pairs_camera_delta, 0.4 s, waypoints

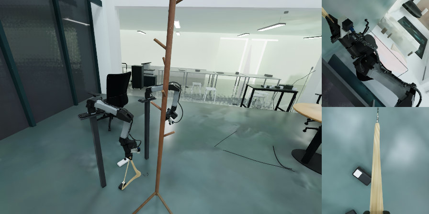R -291 503 1334, 19 88 44, 27 38 -88, 12. L 19 157 1488, -48 59 -65, 51 -42 -76, 59. Camera 1417, 5 -92 -38

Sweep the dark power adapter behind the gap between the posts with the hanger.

R: position x=-11 y=-12 z=+27 rotation rx=+1.4 ry=-17.2 rz=-8.0 grip=-12 | L: position x=+0 y=+0 z=+0 grip=+1
